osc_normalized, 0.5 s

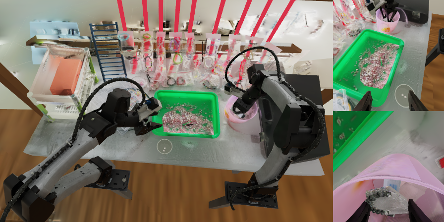R 371 -263 74, 4 12 -99, 81 -58 -4, 54. L 200 105 209, 33 -78 -53, -92 -40 2, 51. Camera -125 49 871, 48 3 -87, 10 -99 2

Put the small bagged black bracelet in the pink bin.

[0.002, 0.000, -0.002, 0.000, -0.005, 0.000, -0.07, 0.000, 0.000, 0.000, 0.000, 0.000, 0.000, -0.12]
